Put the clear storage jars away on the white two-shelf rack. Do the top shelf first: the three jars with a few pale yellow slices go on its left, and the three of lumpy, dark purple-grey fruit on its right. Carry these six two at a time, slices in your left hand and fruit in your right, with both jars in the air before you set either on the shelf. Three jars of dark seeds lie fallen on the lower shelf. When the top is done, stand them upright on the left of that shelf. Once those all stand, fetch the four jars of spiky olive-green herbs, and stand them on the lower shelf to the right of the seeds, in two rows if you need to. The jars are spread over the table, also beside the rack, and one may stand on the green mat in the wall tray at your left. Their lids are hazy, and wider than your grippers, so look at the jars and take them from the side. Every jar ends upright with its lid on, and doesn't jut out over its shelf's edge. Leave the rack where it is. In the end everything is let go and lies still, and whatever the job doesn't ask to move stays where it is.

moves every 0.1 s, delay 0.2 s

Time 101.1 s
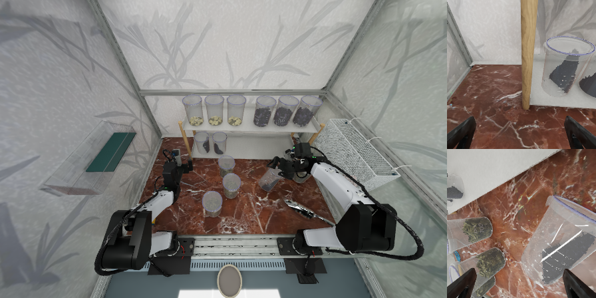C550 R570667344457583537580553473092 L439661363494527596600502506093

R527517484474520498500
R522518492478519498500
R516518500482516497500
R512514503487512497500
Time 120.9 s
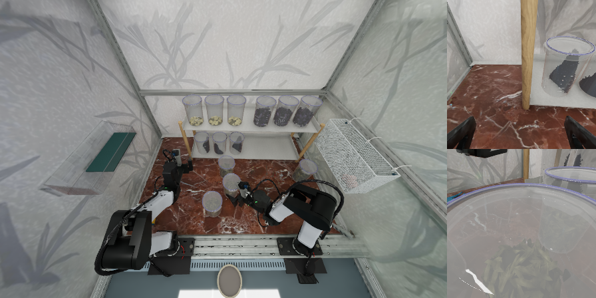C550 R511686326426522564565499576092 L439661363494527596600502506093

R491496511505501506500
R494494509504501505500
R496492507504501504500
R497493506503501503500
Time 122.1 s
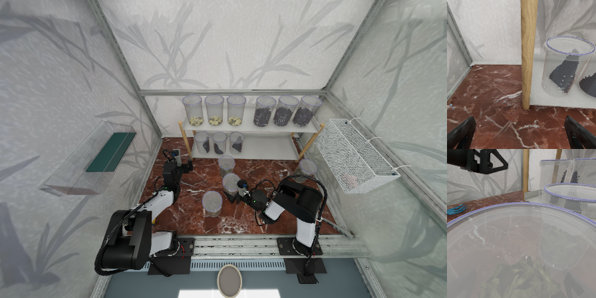C550 R508684329425513565565499576092 L439661363494527596600502506093

R500500500500500500460
R500500500500500500460
R500500500500500500460
R500501500500500500460
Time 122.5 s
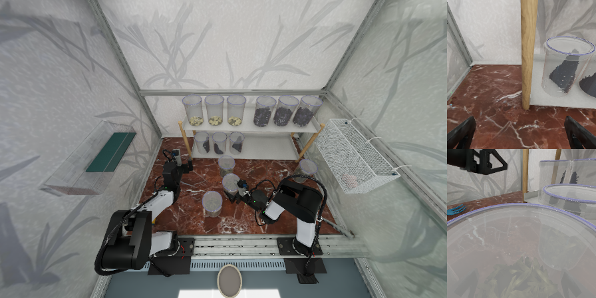C550 R508684329425512565566499575087 L439661363494527596600502506093

R500501500500500500460
R505490500498502499490
R511480501497505498490
R525465503497511499490
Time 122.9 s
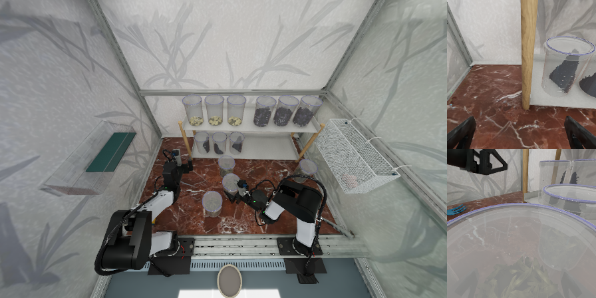C550 R508684329425513565566499575087 L439661363494527596600502506093

R537454505499516501490
R548460515500519502490
R554470525499520501490
R551484531498518500490
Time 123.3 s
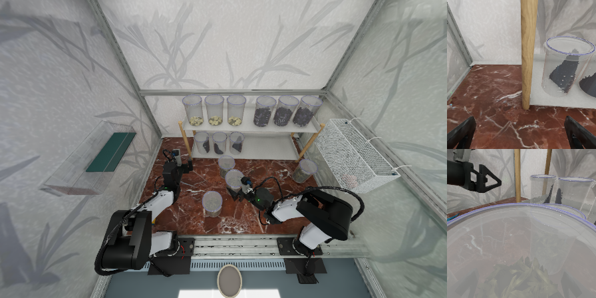C550 R515668330431509572572499569087 L439661363494527596600502506093

R544488529498516500490
R536487526500512501490
R524486518501508502490
R525483520502509503490
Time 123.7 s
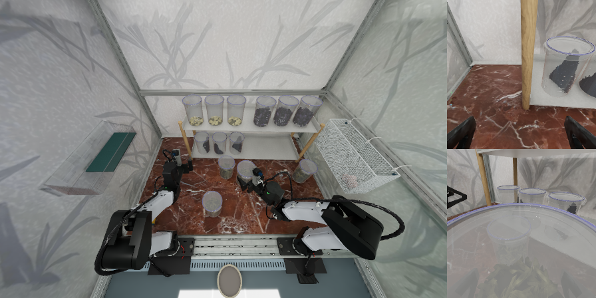C550 R528665339445510583583498556087 L439661363494527596600502506093

R526480522503509503490
R533478528503511504490
R524479521504508504490
R523479520504508504490
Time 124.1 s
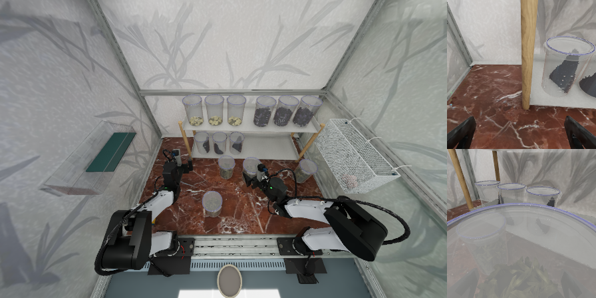C550 R537666345454513588589498546087 L439661363494527596600502506093

R525481521503508503490
R531481527503510503490
R525482522503509503490
R523483521503508503490
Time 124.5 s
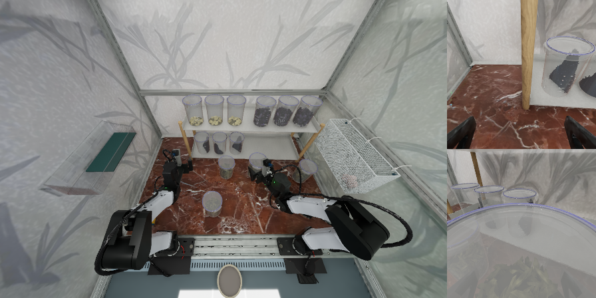C550 R546664352464513592593498537087 L439661363494527596600502506093

R525483523503508502490
R532481529504510502490
R526482523504509503490
R523480523505508503490
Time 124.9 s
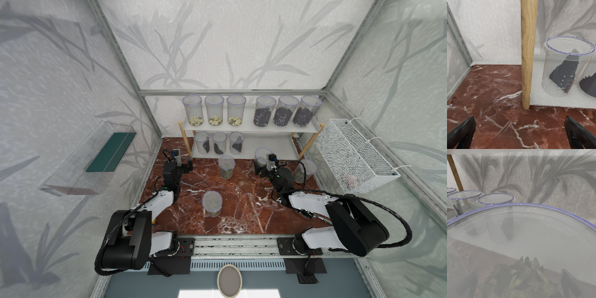C550 R555662359473512595596499527087 L439661363494527596600502506093

R524479524506508503490
R530475530508509503490
R526476524508508503490
R523475525510507502490
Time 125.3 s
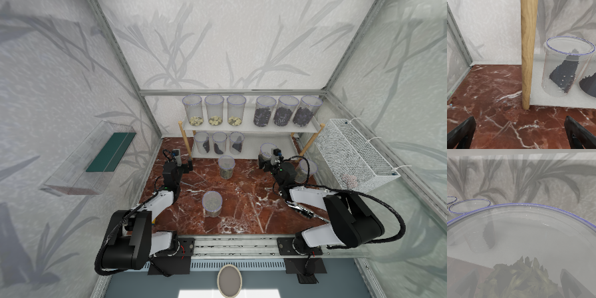C550 R563660367482511598598499518087 L439661363494527596600502506093

R523473528512506502490
R528471534514507502490
R522471525513506502490
R518474525514505502490
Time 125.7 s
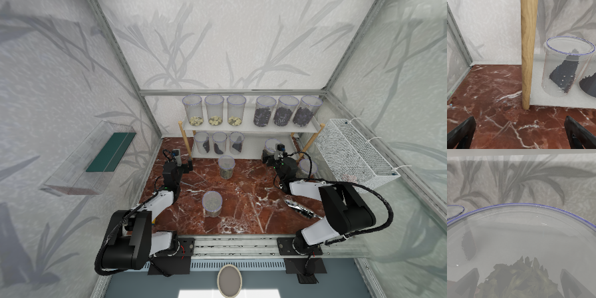C550 R571660376490509599600499510087 L439661363494527596600502506093

R518477528515504502490
R521480535515505502490
R524487536512505501490
R520490535509504501490
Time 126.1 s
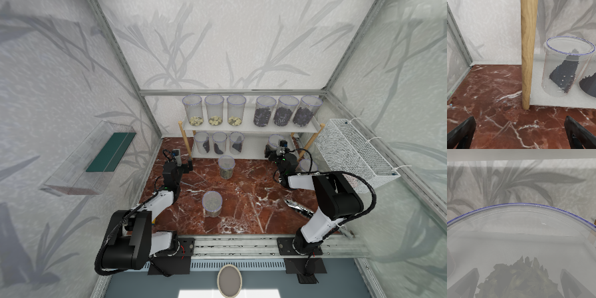C550 R578661385496504600600499504087 L439661363494527596600502506093

R517493534507503501490
R512492526506502501490
R512493528504501501490
R513493532502501501490
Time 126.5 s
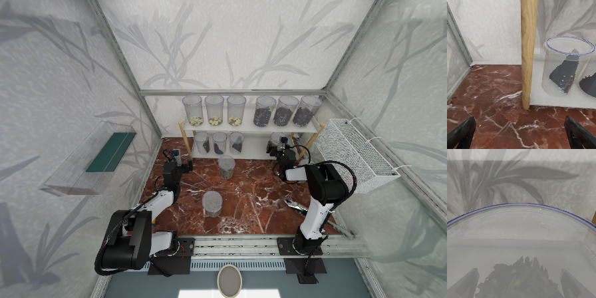C550 R584666396502502600600499498087 L439661363494527596600502506093

R516495539499502500490
R512496528
R512497528497501500490
R513497531495500501490
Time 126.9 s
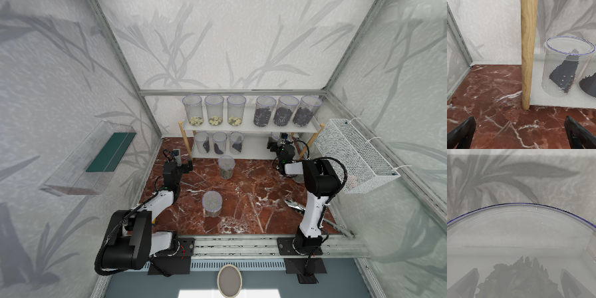C550 R589667407504502600600499496087 L439661363494527596600502506093

R514495537495500501490
R516491535497501501490
R514490530
R508492520
